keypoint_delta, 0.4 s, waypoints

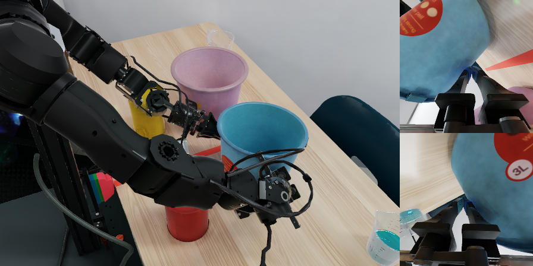R 183 644 501, 33 63 70, -45 -55 70, 0. L 73 665 660, 90 37 -23, -17 79 59, 0. Camera 746, 0 70 71, 100 0 0

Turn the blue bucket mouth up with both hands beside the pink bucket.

R503500497498500499498501499 L497496505501501503501501503
